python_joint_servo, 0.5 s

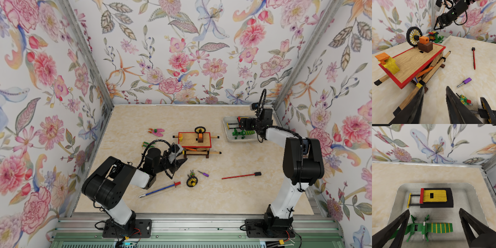R joints -2 109 70 1 -4 -4, 525 -310 106, 79 5 -62, 6 -100 1, 90. L joints -25 95 21 53 30 10, 304 70 89, 53 -79 -30, -83 -55 0, 40. Camera -137 60 876, 64 -1 -77, 0 -100 1
right.servo_j([-0.027, 1.910, 1.219, 0.026, -0.067, -0.068])
right.gripper.move(0.090)
left.servo_j([-0.435, 1.649, 0.370, 0.919, 0.521, 0.176])
left.gripper.move(0.040)

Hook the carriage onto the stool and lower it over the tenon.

right.servo_j([-0.019, 1.994, 1.268, 0.058, -0.059, -0.053])
left.servo_j([-0.435, 1.648, 0.370, 0.919, 0.521, 0.176])
